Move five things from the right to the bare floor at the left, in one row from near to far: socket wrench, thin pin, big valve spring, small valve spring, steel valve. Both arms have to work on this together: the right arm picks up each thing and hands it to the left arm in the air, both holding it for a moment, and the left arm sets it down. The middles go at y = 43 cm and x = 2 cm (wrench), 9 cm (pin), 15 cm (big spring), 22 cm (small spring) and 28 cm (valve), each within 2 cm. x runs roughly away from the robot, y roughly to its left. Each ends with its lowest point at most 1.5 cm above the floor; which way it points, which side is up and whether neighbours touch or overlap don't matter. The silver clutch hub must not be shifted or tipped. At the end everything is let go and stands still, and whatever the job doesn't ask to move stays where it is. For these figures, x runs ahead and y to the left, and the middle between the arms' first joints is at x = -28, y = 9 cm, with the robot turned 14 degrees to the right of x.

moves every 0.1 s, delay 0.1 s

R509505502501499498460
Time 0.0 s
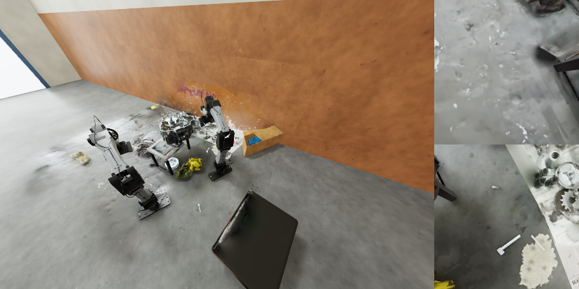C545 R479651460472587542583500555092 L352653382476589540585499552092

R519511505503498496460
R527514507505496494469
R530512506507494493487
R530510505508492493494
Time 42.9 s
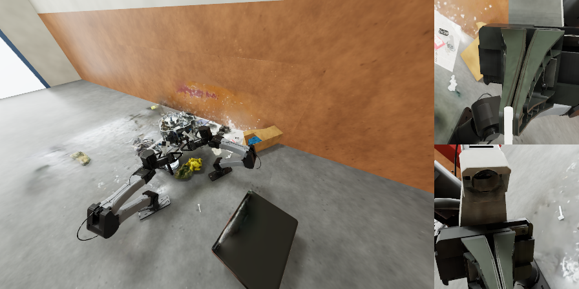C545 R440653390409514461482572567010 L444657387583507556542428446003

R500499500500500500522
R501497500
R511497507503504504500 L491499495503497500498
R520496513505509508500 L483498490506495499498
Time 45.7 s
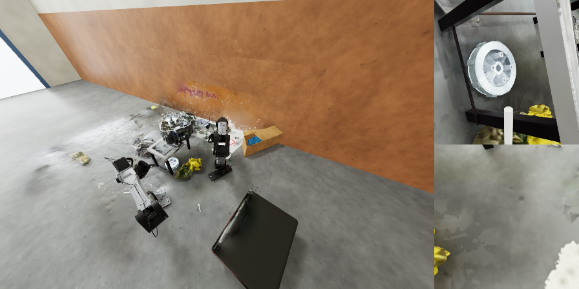C545 R486688451446582519558520579040 L386680378510561578552430548003

R534504534506494485500 L469511495488490503498
R534504536506494485500 L468511494488489502498
R535505535505494486500 L467511494488489502498
R535505535505494486500 L467511494488490501498
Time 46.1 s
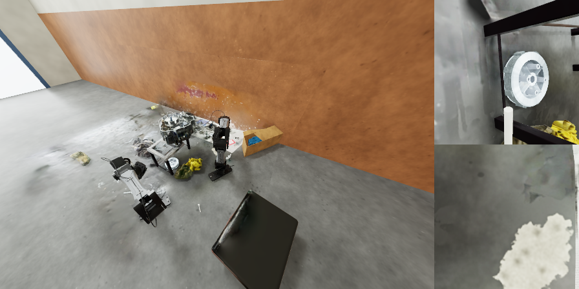C545 R496692460458589517556511582040 L377687377504572569544437564003

R536505535504493485500 L466511494488490502498
R537505535504492485500 L464509494488490502498
R537505534503492486500 L464509494489490503498
R538506534503492486500 L463508493489489503498
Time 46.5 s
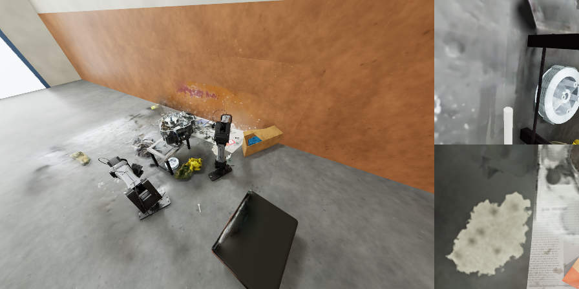C545 R506696469470594514552504586040 L368694375501582557534447577003

R538506534503491486500 L463508493489489503498
R537506533502491486500 L462508493489488502498
R538507533502491486500 L462509493488488501498
R539507533501491486500 L462510492488487501498
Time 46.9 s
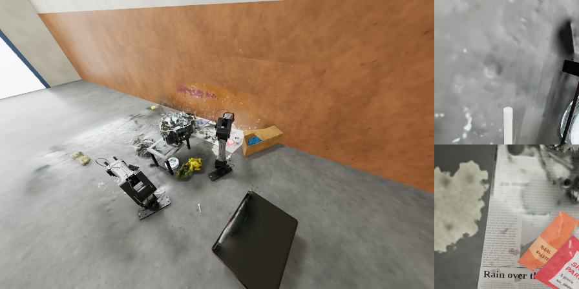C545 R517701478482598510544499590040 L359700373497589545526457587003

R539507533501491486500 L462510492488487502498
R539508533501491486500 L462510491488487502498
R539508532500491486500 L461510491488486502498
R539508531500491486500 L461510491489486502498
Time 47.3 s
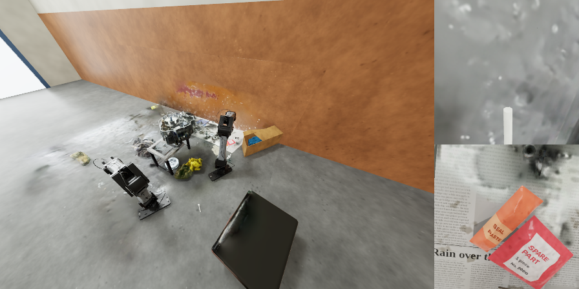C545 R527705487494600507536496593040 L350707372495595532516469594003

R540508531500490486500 L462510491489486502498
R538508529500491487500 L463510491489487502498
R530504522500493490500 L471505493492490503498
R526503520501494491500 L473503493493491503498
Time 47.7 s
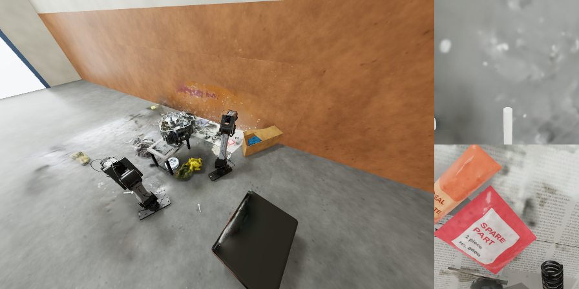C545 R537709496505600505526494596040 L342713370494598520505481598003

R525502520501494492500 L474501493494491503498
R524503519501495493500 L474502494494491503498
R522504517501496494500 L477502494495492503498
R516501512501497495500 L482498496497494503498
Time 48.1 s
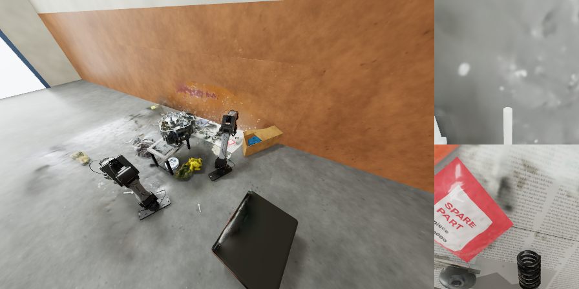C545 R543711500512599504520494598040 L337716368493599513499487599003

R514499512502497496500 L483497496497495503498
R514499512502498496500 L483497497498495503498
R515500513502498496500 L483498497497495502498
R515502512501498497500 L483498496498495502498
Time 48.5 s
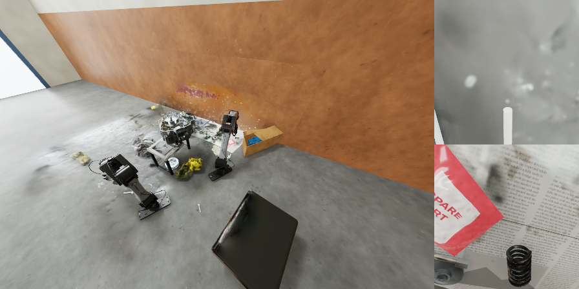C545 R545712502515599504517494598040 L335717368492599509497490599003

R515501512501498497500 L483498496498495502498
R514501511501498497500 L484498496498495502498
R512500508501499497500 L485497497498496502498
R509500506 L487496498499496503498
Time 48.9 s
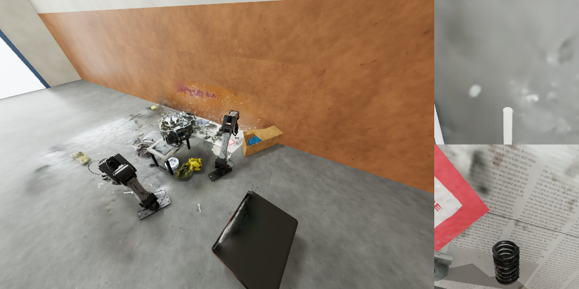C545 R548713504517598504514493599040 L333718367492599507494493600003

R508499505 L488495498499497503498
R507499506 L489495498499497503498
R507499506 L490495498499497502498
R507499506 L490495498500498502498
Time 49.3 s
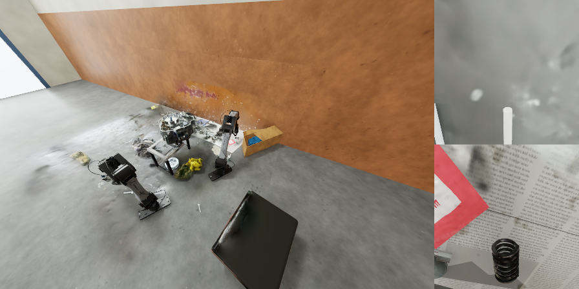C545 R548713504518598504514494599040 L332718367492599506494493600003

R505499503 L492496498
R503499502 L496498498
R502499502 L498499499
R501499502
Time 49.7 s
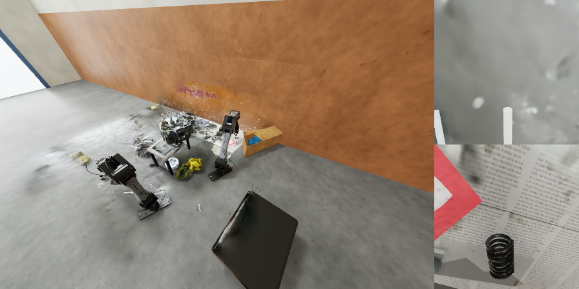C545 R550713505519598504514493599040 L330717367490599506492493599003

hold
hold
hold
R503510498498499501500 L501508500498500497498
R506519496496498502500 L501515500497500495498
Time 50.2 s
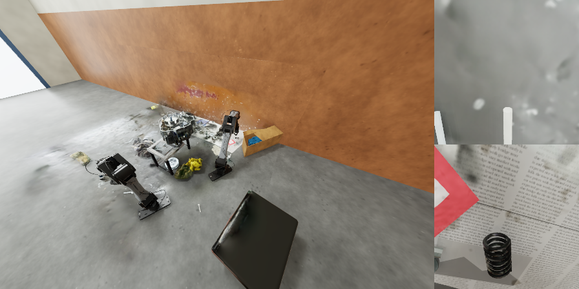C545 R550712506519598505514492599040 L330717367489599506492493599003

R504518496495498502500 L502513500497500495498
R502519496495498502500 L502512499497500496498
R499516498496498501500 L499509501498500497498
R499514499496498501500 L501511500498500496498
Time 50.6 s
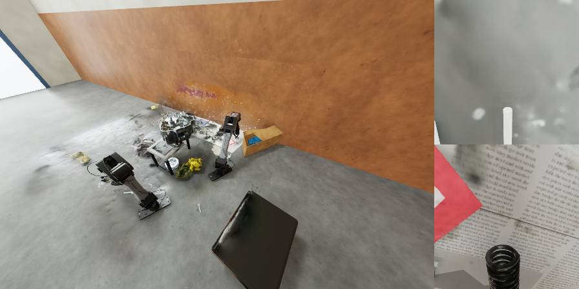C545 R552719505518598500513497599040 L330721367495600503491497600003

R499513499497498501500 L502511500498500496498
R499509499498498501500 L501507500
R499507499498499501500 L501505501
R499507498 L501505501499500498498
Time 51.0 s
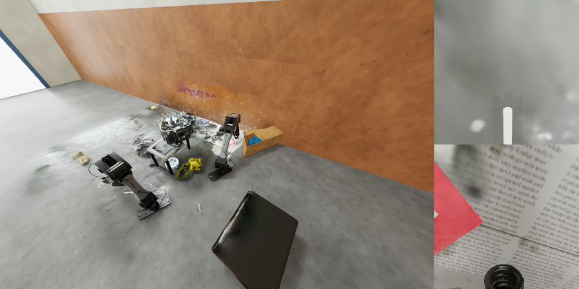C545 R552723505517599498511500599040 L330725367498600501491499600003

R499510498497500501500 L501506500
R499510498497500501500 L501507500499500498498
R499510498497500501500 L502506500499500498498
R498506498 L502505500
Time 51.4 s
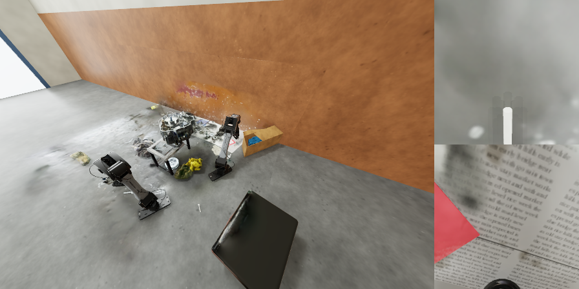C545 R552725505516599496511502599040 L330726367500600500491500600003

R499502498 L501502501
R499500499 L500501501500500500524
R499500498 L500501501500500500524
R499500498 L501501501500500499515
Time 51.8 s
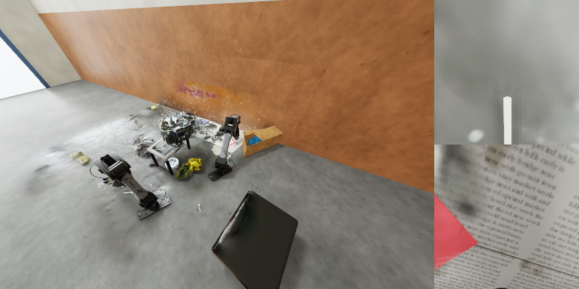C545 R552727505516599495511503599040 L330727367501600499491501600018

R499500498
R499500498
hold
hold
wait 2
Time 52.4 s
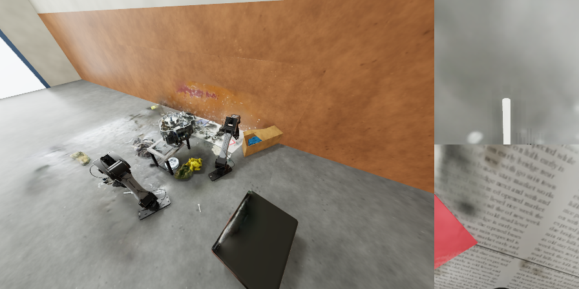C545 R552727505516599495511503599040 L330727367501600499491501600025

hold
R499500500500500501460
R499500500500500500460
R499500501500500500479
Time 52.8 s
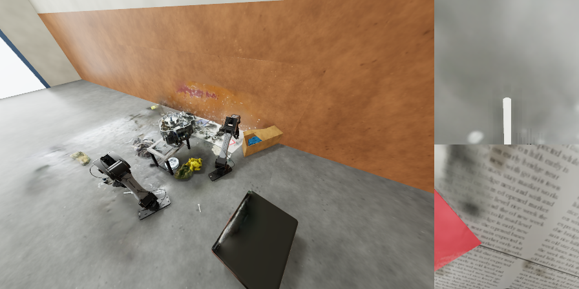C545 R552727505516599495511503599022 L330727367501600499491501600025

R500500500500500500478
R500500501501500500478
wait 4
R500488502503500499490 L500490500502500504500
R501476504506500498490 L499481500504500507500
R501457506510500497490 L503467501507501510500
R501438507514500496490 L509458502510503512500
R491439498513502499490 L522461504513506508500
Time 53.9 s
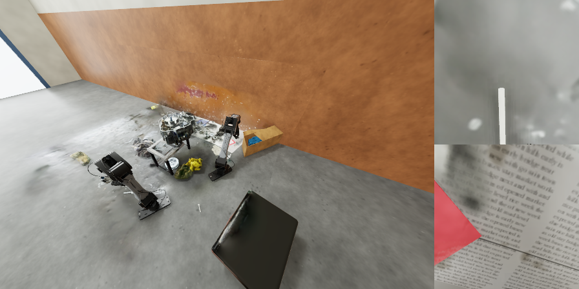C545 R552725505516599496511503599022 L329723367496600502491498600025

R480451486509505504490 L532468506515510504500
R480472485505505505490 L529483505511510501500
R474487481501506508490 L532485509511512500500
R469491477500507510490 L537484511512514499500
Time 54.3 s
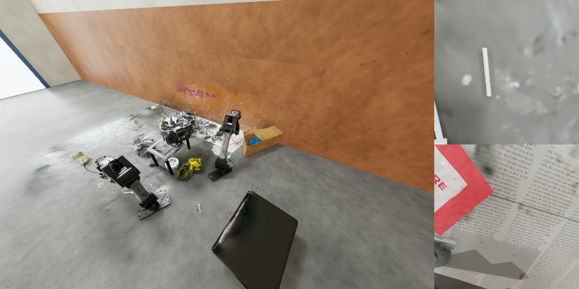C545 R550711502516599504514493599022 L334710369488598517496483598025

R473489483501506508490 L531487510511512500500
R471485485502506509490 L531483511512513501539
R468486482502507510490 L536483511513514501539
R472488483501506508490 L532486509511512501519
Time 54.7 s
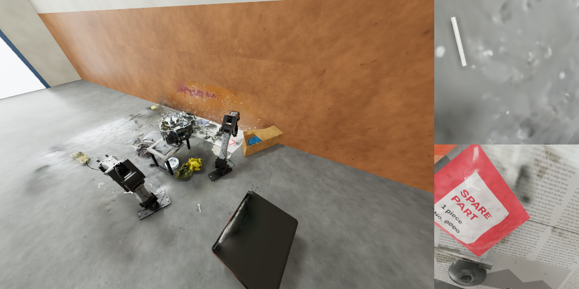C545 R543712496509600500520498598022 L342704372489595529506472596054

R470488482501506509490 L534483510512512502500
R468489480501507509490 L537483510513513501500
R471489482501506508490 L533486508511512501500
R469488482501506509490 L533484509512512502500
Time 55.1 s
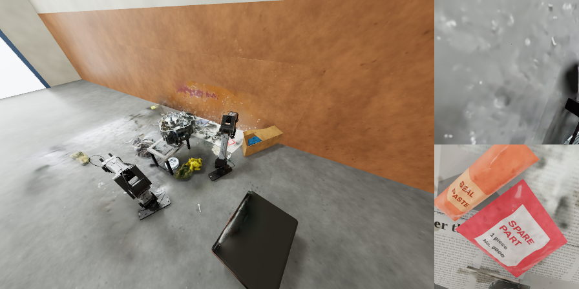C545 R536712489501600497525503597022 L350697375489590541515460591064

R467489479501506510490 L538484509513513502500
R472490482501505509490 L534487507511511501500
R470490482501506509490 L534485507512512502500
R467490479501507510490 L537484507512513502500
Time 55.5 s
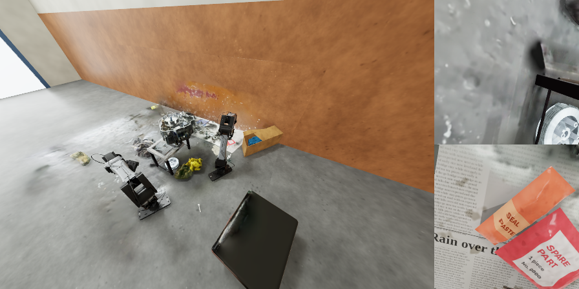C545 R529711483494600495529507595022 L359690378490584553525450583064

R471491482501505508490 L532489505510511501500
R469490482501506509490 L533486505512511501500
R466491478501506510490 L536486505513512500500
R472491483501505508490 L530490503510510500500
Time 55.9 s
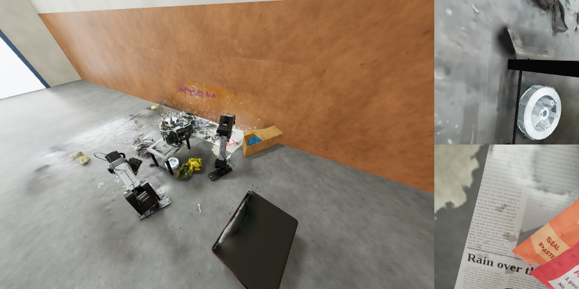C545 R522711476487599493532511594022 L367683380493577564536442573064

R470490482502506509490 L531488503511511499500
R468491479501507510490 L535488504512512499500
R462491473500507512490 L540483504515514500500
R461490474501507513490 L541480504516515500500
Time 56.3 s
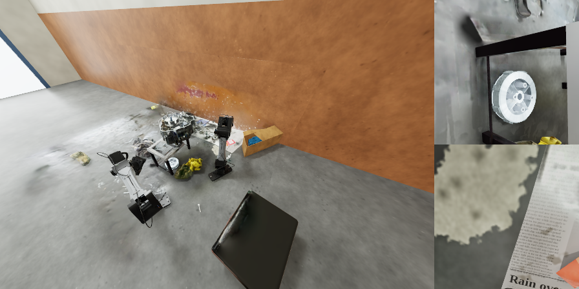C545 R514711468480597491536516592022 L376676381498568573544435561064

R460490473501507514490 L539480505516515499500
R460489473500508514490 L538481504516516499500
R460488474500508515490 L538484502515516499500
R460487474500508515490 L538485501514517499500
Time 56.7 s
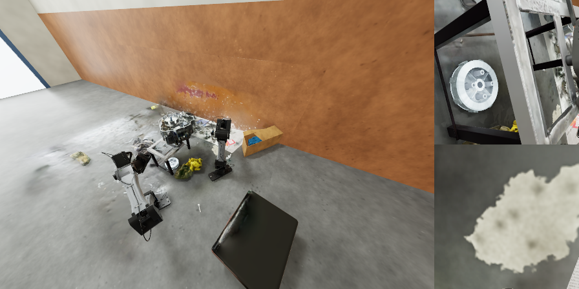C545 R504709459469594490538522590022 L387667382508553584554427541064

R460485473500508516490 L538486500513517499500
R460484473500508516490 L536488500513517499500
R460482474500508517490 L535491499512517498500
R460480473499508518490 L535493498511518498500
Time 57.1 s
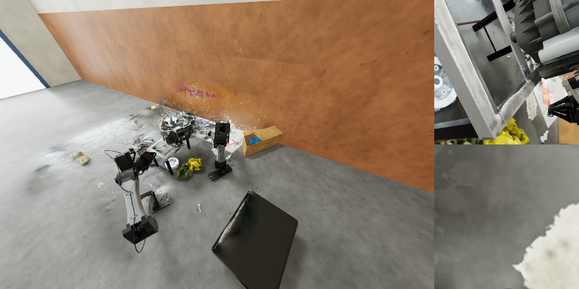C545 R495707451459591491540527587022 L397661383521541589561423521064

R460478473498507519490 L535495497511518498500
R461476473497507519490 L535497497511518499500
R461473473497507519490 L533500496510518499500
R461471472496507519490 L531502496509517499500
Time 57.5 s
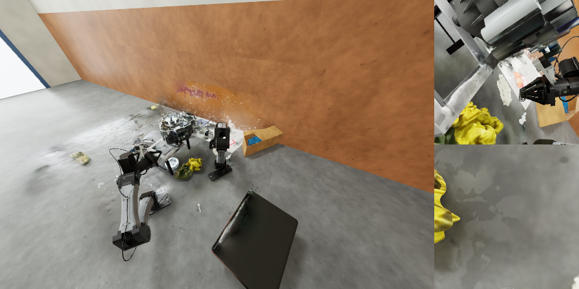C545 R484701442445583494541533585022 L409655383540527588562422496064

R468476477496506517490 L523504497506512499500
R470475477495505517490 L521505496506511499500
R469473474494504517490 L519506497507510499500
R467468471495503518490 L520506497507510499500
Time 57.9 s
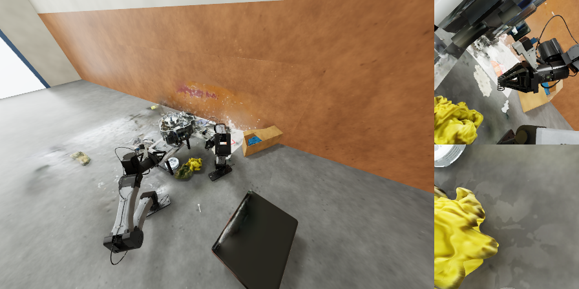C545 R475694436434575496539539584022 L417654383552519583560423480064

R474474477495503515490 L514508497504508500500
R476474476493502514490 L513508498505507500500
R476473472492501514490 L515507498507508500500
R473468468493500516490 L519508496508510500500
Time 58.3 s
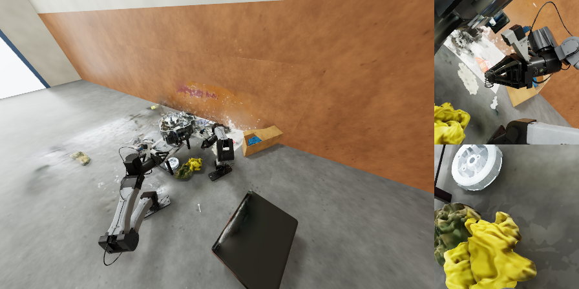C545 R468687430426567496535544583022 L422654383560513579557424469064

R480474474493501513490 L513509497505507500500
R481475474492500513490 L512509497506506500500
R481474471492498513490 L513509496508507500500
R479469465492496514490 L515510496509508500500
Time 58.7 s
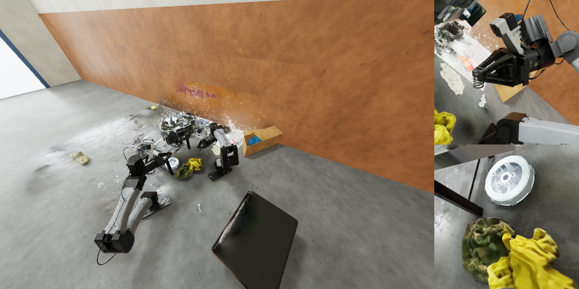C545 R463680423420560494530548582022 L426654382566507575554426460064

R485476472491497511490 L511510497506506500500
R486476471490497510490 L512511496506506500500
R485473469491495511490 L513511496507507500500
R484469463491494512490 L515513495508508500500
